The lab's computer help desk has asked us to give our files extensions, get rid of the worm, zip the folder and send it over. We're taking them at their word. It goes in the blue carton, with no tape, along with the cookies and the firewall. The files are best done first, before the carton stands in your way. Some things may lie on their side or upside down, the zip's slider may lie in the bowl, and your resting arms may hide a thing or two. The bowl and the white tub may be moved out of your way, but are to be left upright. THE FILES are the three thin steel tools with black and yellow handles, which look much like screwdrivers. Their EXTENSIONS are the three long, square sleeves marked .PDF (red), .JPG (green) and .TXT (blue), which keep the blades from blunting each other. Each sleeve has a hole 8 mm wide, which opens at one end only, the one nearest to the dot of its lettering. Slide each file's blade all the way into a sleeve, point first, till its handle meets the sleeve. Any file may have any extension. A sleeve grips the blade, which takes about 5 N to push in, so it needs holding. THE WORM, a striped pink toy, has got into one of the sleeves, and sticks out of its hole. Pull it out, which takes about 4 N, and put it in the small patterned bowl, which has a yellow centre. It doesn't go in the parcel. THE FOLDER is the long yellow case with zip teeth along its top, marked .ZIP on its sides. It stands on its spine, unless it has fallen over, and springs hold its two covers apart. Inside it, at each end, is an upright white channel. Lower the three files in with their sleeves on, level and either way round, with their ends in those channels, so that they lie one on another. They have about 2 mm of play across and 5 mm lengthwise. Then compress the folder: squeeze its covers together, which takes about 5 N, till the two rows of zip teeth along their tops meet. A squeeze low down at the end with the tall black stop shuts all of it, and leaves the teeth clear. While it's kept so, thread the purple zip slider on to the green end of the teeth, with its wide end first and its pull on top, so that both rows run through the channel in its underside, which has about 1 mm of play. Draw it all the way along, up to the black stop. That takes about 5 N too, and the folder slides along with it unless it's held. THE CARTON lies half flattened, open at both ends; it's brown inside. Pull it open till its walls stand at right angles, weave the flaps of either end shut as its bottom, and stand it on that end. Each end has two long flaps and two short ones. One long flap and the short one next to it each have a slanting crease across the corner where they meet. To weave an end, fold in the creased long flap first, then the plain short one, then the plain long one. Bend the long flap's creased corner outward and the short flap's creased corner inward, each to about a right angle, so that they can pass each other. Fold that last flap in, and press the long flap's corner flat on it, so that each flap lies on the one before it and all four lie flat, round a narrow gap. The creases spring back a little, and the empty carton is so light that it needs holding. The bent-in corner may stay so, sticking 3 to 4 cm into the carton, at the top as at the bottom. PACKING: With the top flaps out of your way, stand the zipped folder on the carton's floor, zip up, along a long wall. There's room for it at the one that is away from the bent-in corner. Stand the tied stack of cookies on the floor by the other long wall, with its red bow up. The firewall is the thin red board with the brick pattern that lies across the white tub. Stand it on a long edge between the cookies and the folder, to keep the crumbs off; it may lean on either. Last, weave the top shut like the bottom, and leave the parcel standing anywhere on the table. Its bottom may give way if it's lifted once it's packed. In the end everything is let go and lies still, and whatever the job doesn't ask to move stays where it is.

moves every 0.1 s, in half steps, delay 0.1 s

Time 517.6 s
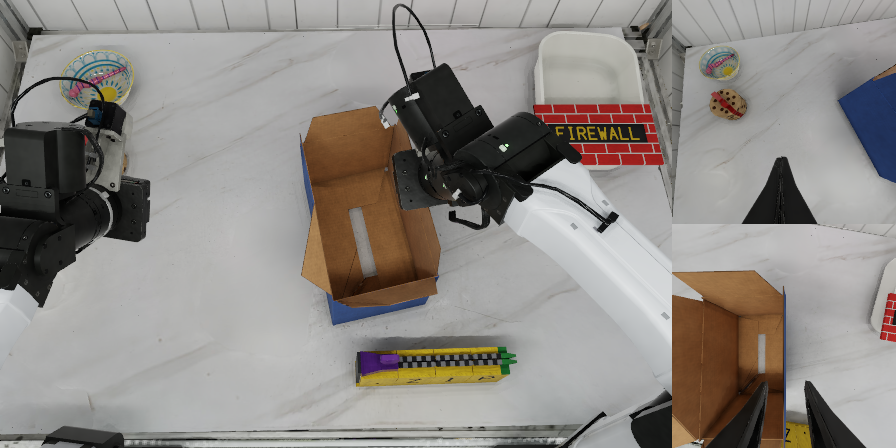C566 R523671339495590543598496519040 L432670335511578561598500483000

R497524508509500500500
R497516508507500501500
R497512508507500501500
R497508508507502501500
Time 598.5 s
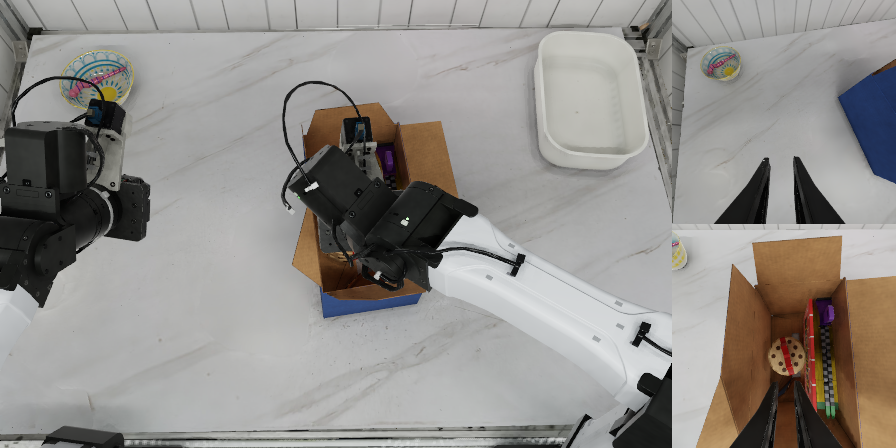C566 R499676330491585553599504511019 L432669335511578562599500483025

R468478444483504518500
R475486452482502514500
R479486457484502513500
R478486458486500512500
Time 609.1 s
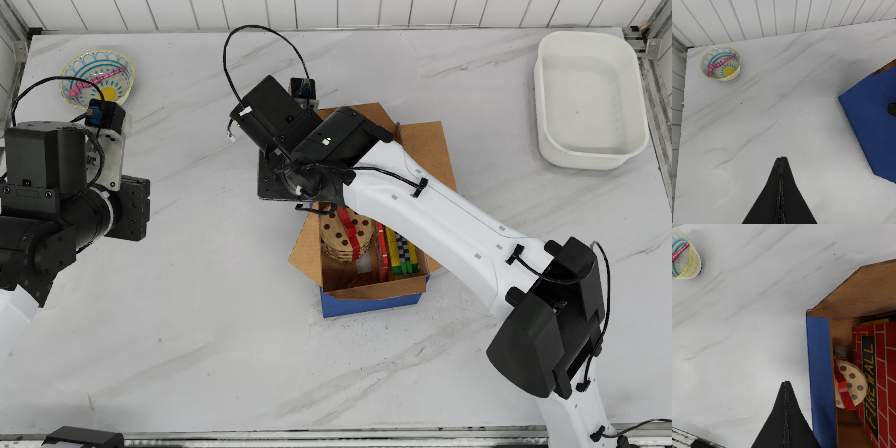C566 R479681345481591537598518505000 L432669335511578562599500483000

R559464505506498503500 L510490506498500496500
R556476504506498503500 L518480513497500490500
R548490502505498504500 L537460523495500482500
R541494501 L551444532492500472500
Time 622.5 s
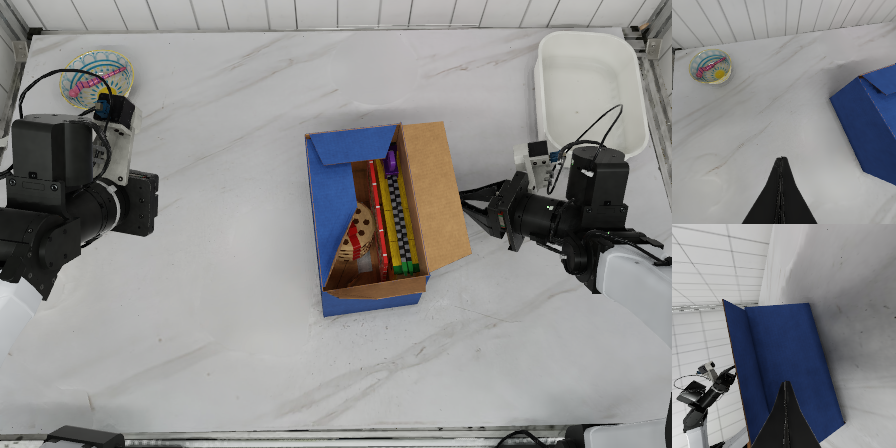C566 R538686344421544542538590478000 L436669336515578561598496480000

L477508492500494509500
L477508492500494509500
L479508491501496506500
L479508491501496506500
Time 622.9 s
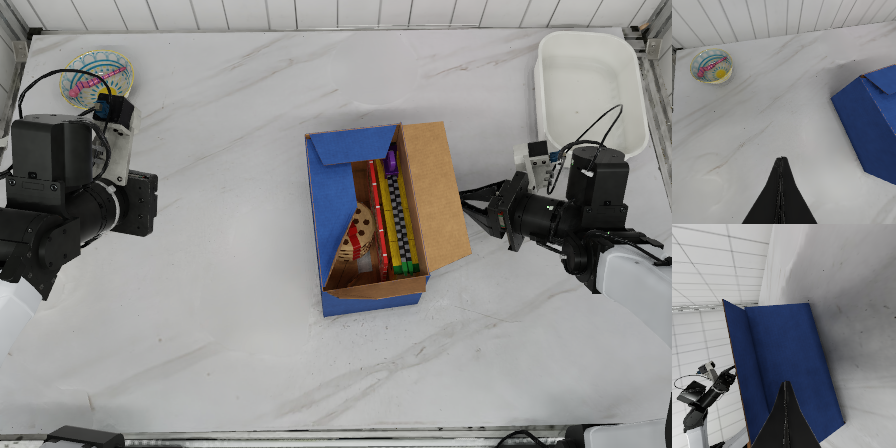C566 R538686344421544542538590478000 L436669336515578561598497480000

L479508491501496506500
L480506492501496506500
L480506492501496506500
L480506492501494506500
L480506492502494508500
L480506492501494506500
L482506491501496506500
L482506491501496506500
L482506491501496506500
L482506491501496506500
R497502495 L491506487502500508500
R495504491 L501504484505506509500
R494492492 L531500472507522510500
R492474497 L558496460511534512500
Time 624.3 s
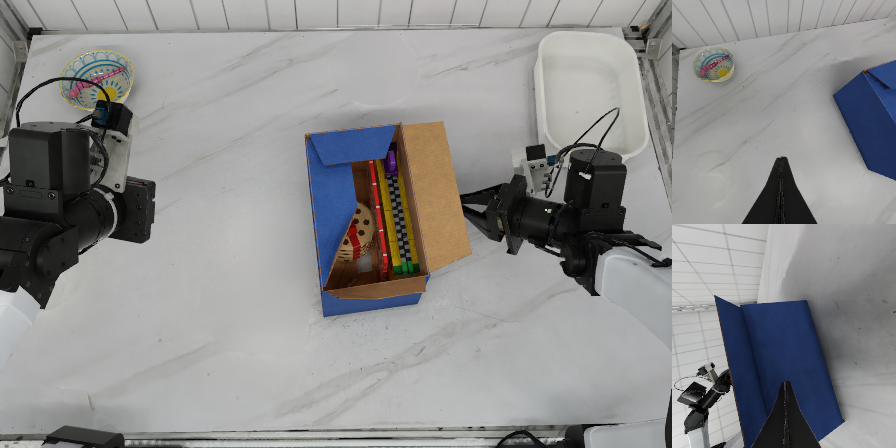C566 R537687343421545541538590477000 L435669334514578561598498480000

R491452500 L592494447516552514500
R488434502506502499500 L606490439520560517500
R485422506508502498500 L612490438522564516500
R483418507509502500500 L613488440525564516500
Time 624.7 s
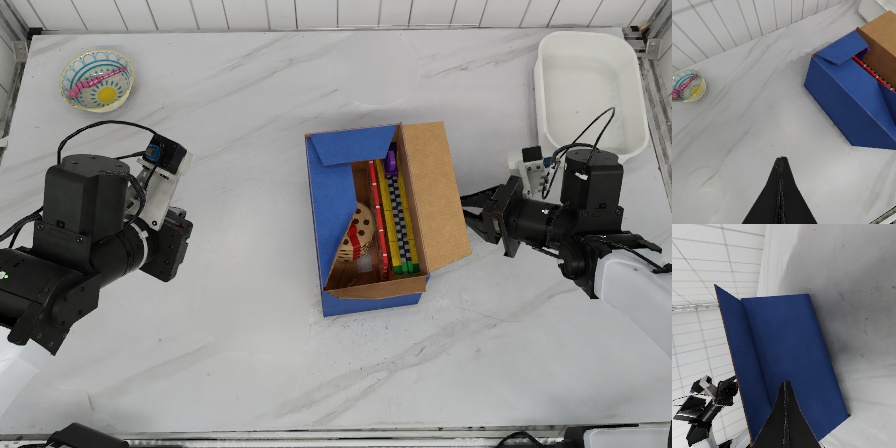C566 R535684341421546540539589476000 L450668325527575560588506452000

R478426505 L611488441528564515500
R471434502 L611488441529564512500
R462442502 L612486443531562508500
R458446502 L616484445533562507500
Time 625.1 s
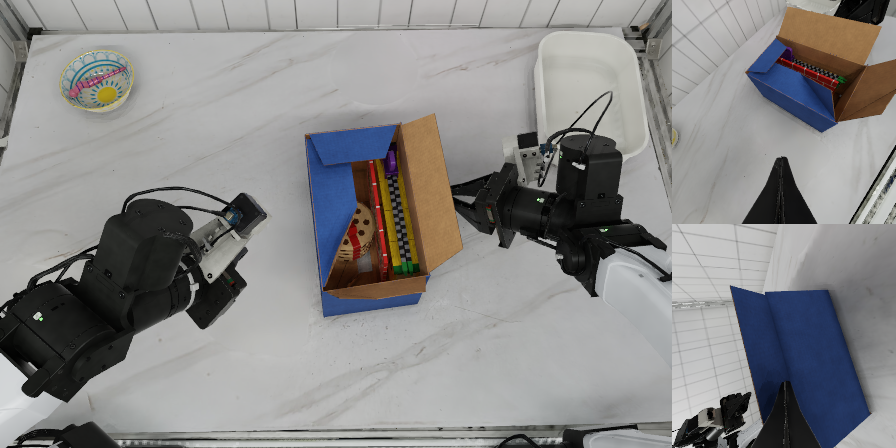C566 R530677341421546540539589477000 L469667314545571554563518424000

R454456504505504502500 L614482446534558505500
R450460504505504502500 L612484450533556503500
R456464507508504503500 L597488460530548500500
R463464508511502503500 L583488469525540500500
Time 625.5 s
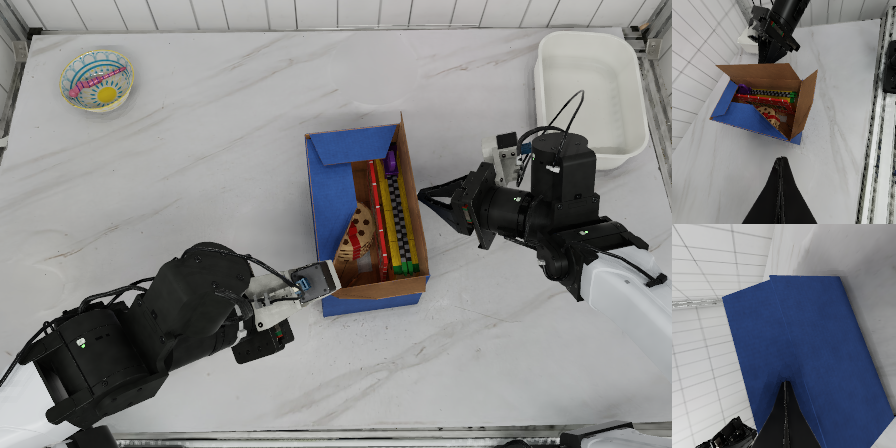C566 R523676340422548539541587474000 L487665305560566545534530411000

R477464512512502505500 L547482473520528499500
R486464512512500505500 L519474472516522496500
R498460513512500505500 L500504479512512493500
R505456513514500504500 L493540483508508494500
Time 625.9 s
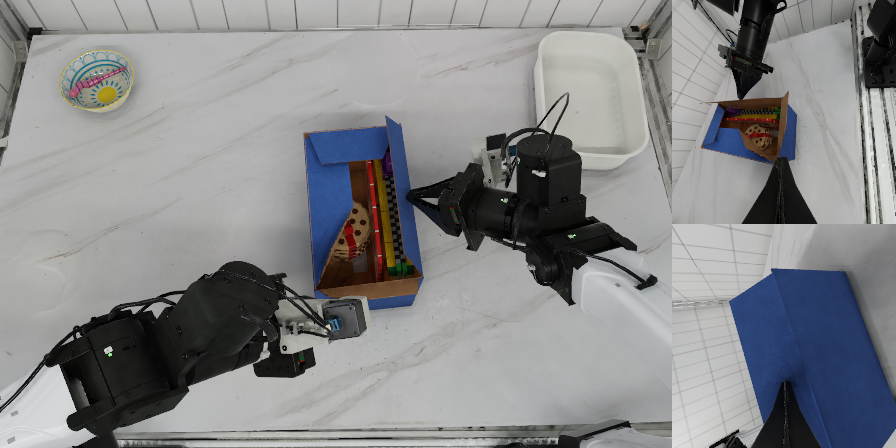C566 R520675340422549540541587473000 L494664301566563541520538410000

R511452512514500504500 L511568494505504497500
R518448513514498504500 L532566510
R518438509514498504500 L546530519505502493500
R520432503513498502500 L543508521506502490500
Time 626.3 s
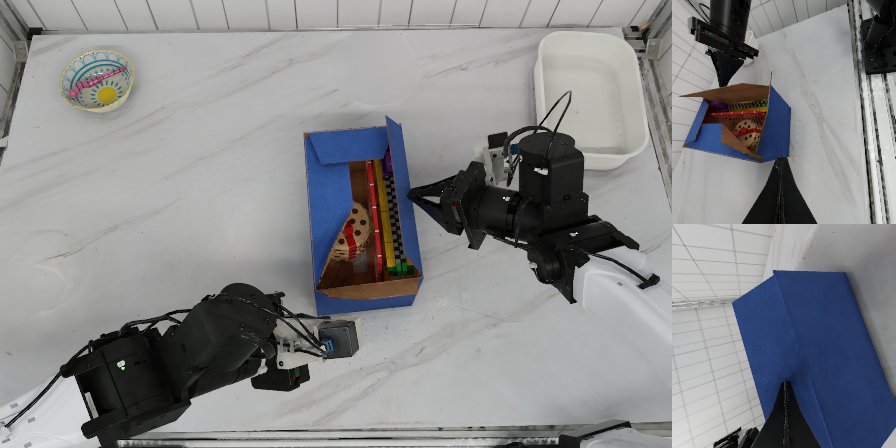C566 R521674340422548540540587473000 L493676299565565540517538409000

R529420496517498493500 L530492514507502487500
R545416490521498484500 L520488508506502490500
R570436492535500459500 L515492503505502493500
R590466491545500435500 L512496501
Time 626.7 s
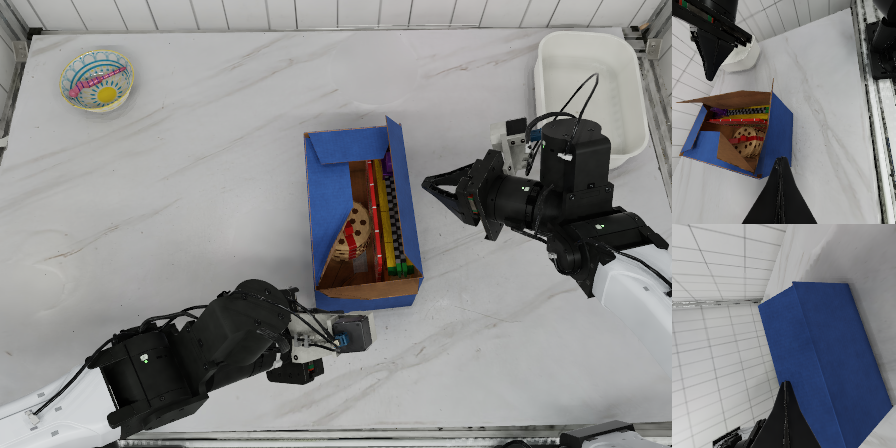C566 R526666340424549543544587478000 L497676301567562541518540410000

R601494490547498414500 L510498502
R609506492544496404500 L507500501
R613504495541490397500 L507500501
R616502497538488392500 L507500501
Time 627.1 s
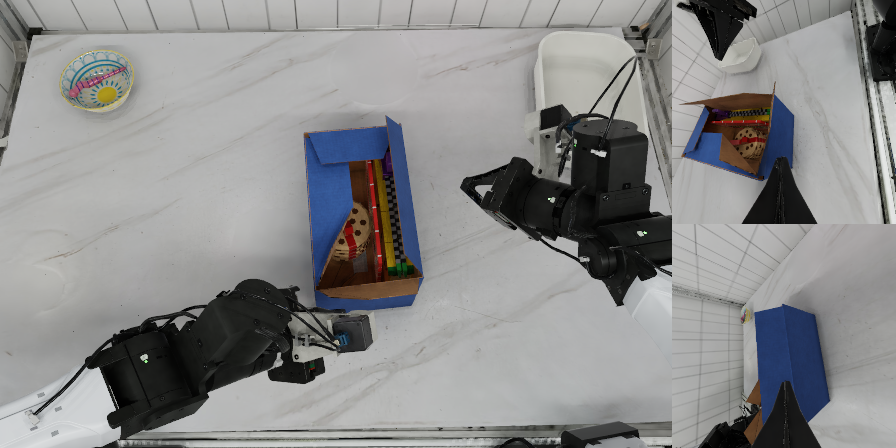C566 R537667338444564553573568495000 L497676301567561541518540410000

R615500496531482391500 L507502501
R616498493523478390500 L507502501
R602492496516480406500 L507502501
R586488495513482421500 L506502499
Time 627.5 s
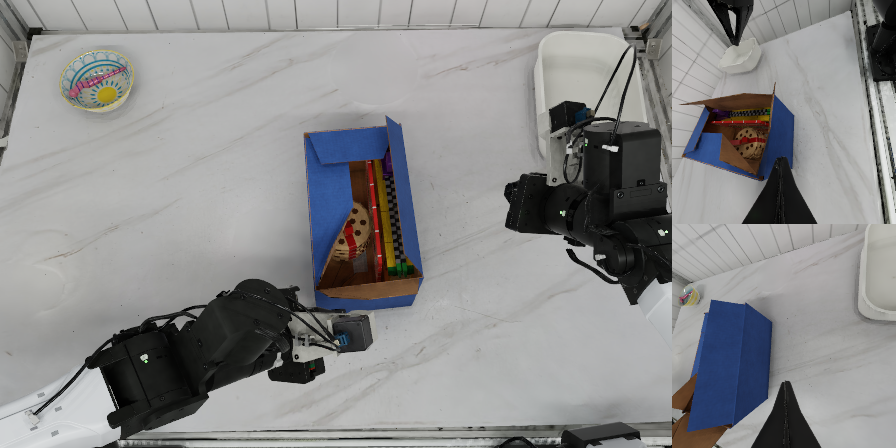C566 R551672336474578557596525510000 L497676301567561541518540410000

R560484498510490450500 L506502499
R540482499508494469500 L506502499
R526476502509498484500 L506500499
R518474504509500491500 L506500499
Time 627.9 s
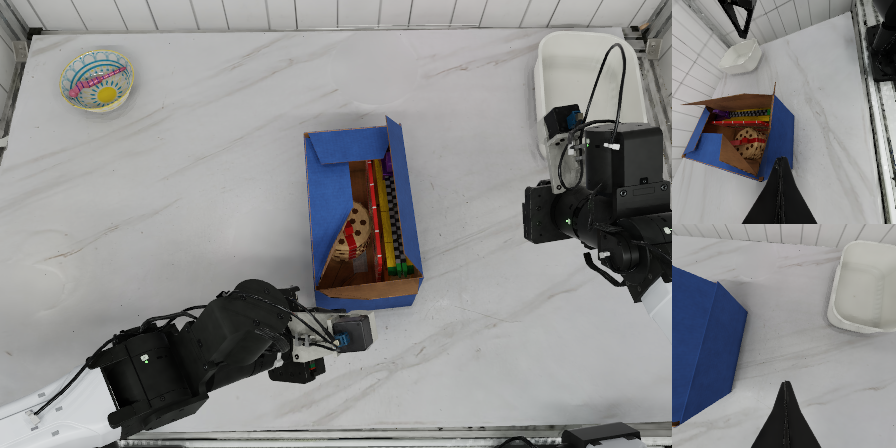C566 R558674335489581557598500518000 L497676301568561541518540410000

R515474503509502495500 L504502500
R514474504507502496500 L504502500
R514474504508504498500 L506502499
R514474504508504498500 L504502500
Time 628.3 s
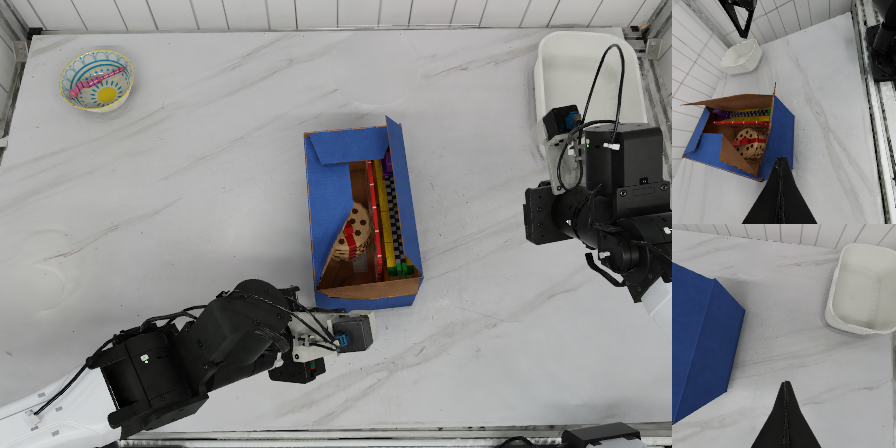C566 R559674335490582557598498519000 L497676302568561541518540410000

R512472505508504498500 L504502500
R512472505508504498500 L504502500
R512472505508502498500 L504502500
R510472506509502500500 L504502500
R510472506509502500500 L504502498
R510472506509502500500
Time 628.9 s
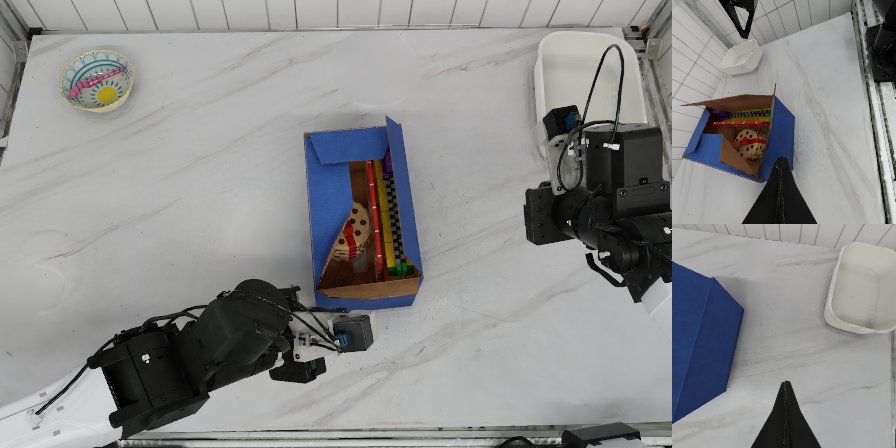C566 R559675335491582557598498519000 L498676302568561541518541410000

R510472506509504500500
R510472506509504500500
R510472506509502500500
R499472507507504501500 L495502496
R489474508504504503500 L488504495
R463476511499506507500 L488498504
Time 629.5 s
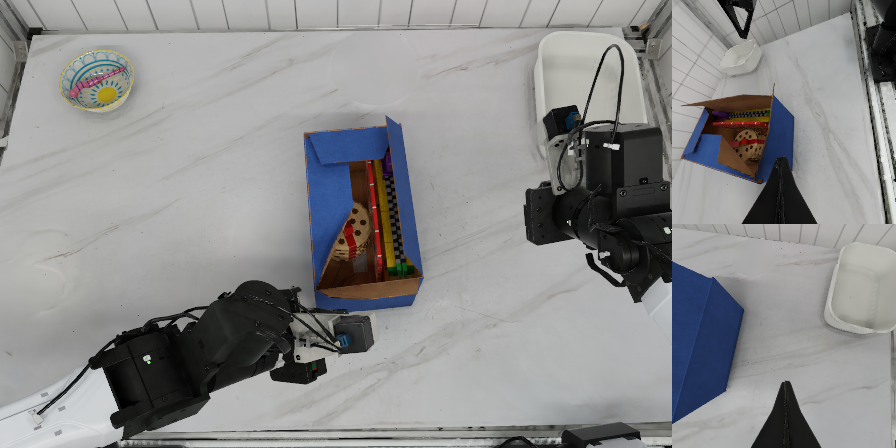C566 R559674335491582557598498519000 L498677301568561541518541410000

R439482514495508512500 L492486515
R426488514490510515500 L495474530
R426490514488514515500 L494466544
R429488515486516516500 L498462551
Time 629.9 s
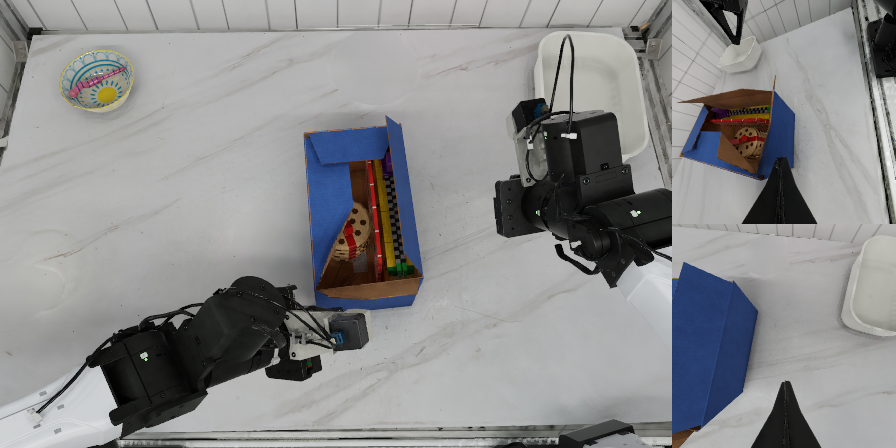C566 R548674336487584552598503520000 L496677303567561541518541410000

R429488515487518518500 L499464550
R428488513487518518500 L497476549
R427490511485518519500 L495484550
R431490511486516516500 L498494551
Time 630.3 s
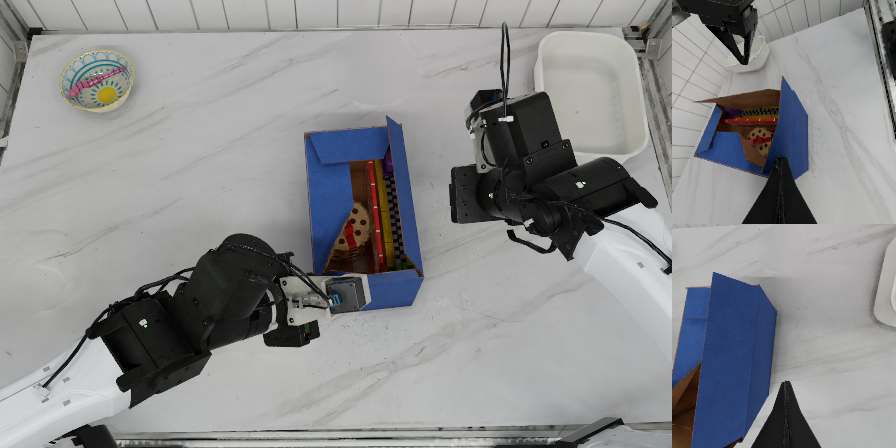C566 R534675338483588545598512515000 L495675312567561542519540410000

R437490513488514515500 L502498551
R453488509490512512500 L513506543
R467486506492510511500 L523514535
R483484502496508509500 L525520521
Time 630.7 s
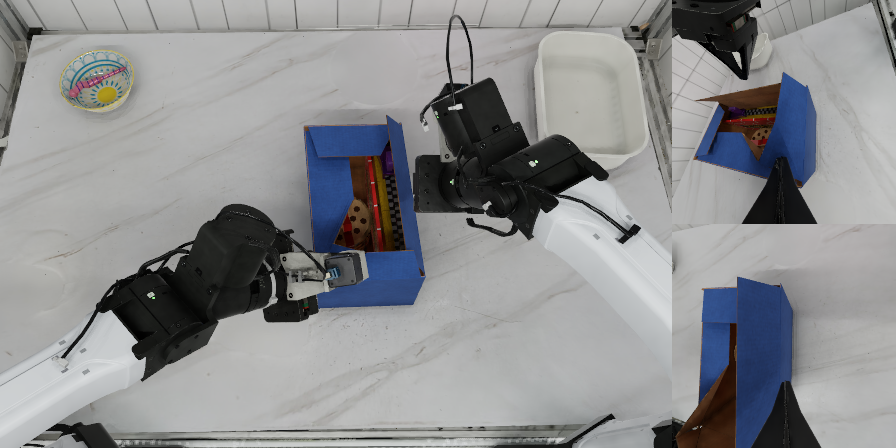C566 R525676340480590540598518509000 L496676318568560541518540410000

R492484502499506507500 L520524512
R496484502 L510520506
R496484502 L504516503
R496484502 L494510506
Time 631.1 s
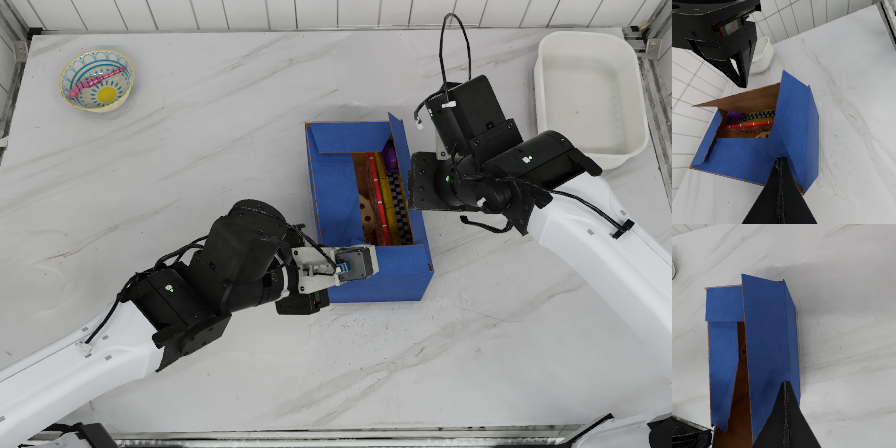C566 R524676340480590539598519506000 L499677321570559541518542411000

R496484502 L488506507
R496484502 L480500513
R496484502 L473494517
R496486502 L473492517
